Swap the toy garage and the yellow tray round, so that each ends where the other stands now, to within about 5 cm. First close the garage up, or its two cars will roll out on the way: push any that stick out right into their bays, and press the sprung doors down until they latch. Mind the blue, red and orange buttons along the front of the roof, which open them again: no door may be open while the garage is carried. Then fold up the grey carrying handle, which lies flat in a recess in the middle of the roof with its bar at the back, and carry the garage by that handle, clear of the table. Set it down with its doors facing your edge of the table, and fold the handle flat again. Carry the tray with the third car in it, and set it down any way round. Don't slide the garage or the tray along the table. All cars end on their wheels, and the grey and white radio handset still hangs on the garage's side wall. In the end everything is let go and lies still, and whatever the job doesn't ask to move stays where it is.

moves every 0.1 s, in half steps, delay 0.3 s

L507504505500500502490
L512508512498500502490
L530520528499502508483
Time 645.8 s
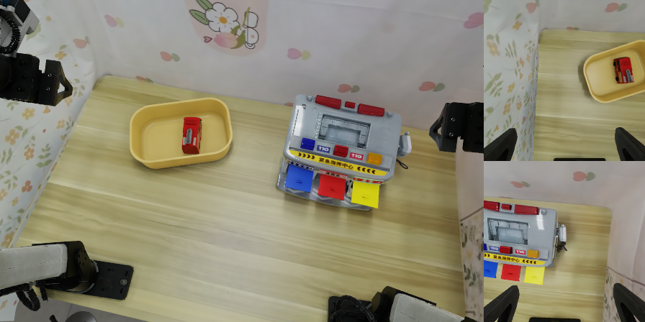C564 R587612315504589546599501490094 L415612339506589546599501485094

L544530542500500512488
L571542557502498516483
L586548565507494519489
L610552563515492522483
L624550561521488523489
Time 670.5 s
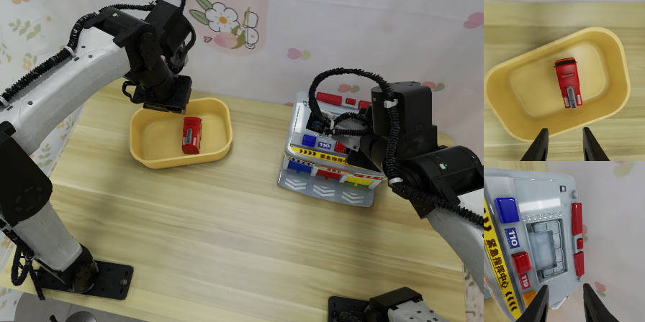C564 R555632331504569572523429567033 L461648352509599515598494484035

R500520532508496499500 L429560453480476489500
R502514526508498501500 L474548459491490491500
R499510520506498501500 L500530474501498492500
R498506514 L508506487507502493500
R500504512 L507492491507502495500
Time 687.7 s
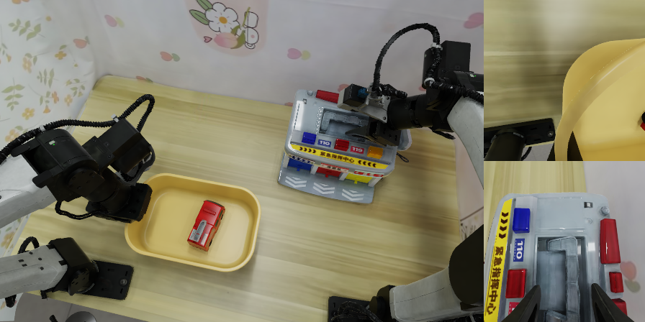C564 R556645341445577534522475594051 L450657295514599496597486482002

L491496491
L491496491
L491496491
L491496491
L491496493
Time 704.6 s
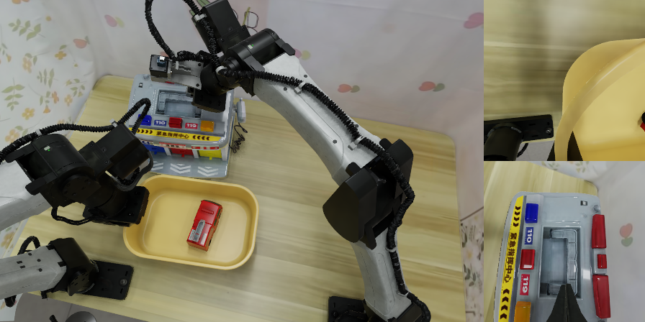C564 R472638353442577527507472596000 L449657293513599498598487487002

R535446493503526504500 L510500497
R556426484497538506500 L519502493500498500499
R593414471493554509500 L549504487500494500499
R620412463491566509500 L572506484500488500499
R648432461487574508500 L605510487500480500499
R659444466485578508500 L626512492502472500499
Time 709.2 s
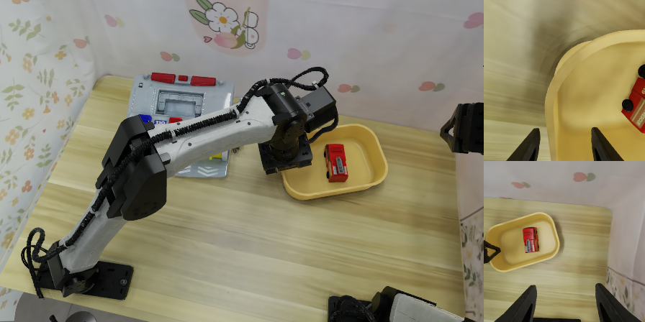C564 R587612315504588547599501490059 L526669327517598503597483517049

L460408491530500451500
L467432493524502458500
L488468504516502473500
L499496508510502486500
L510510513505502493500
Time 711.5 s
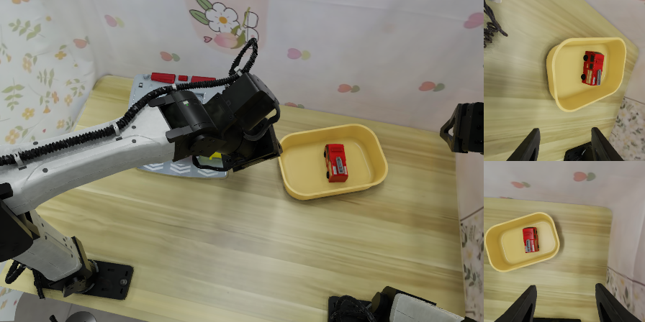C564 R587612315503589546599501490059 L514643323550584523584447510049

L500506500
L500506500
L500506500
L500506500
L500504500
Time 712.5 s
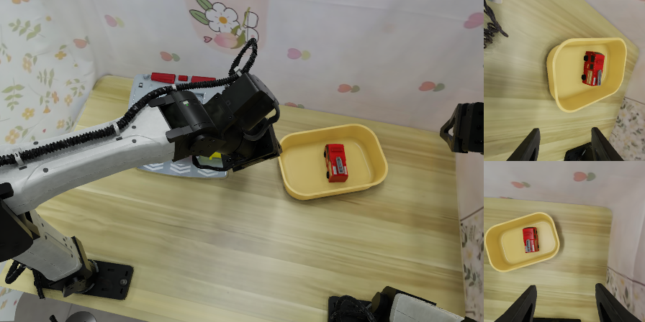C564 R587612315503589546599501490059 L513643323550584523584447510049

done
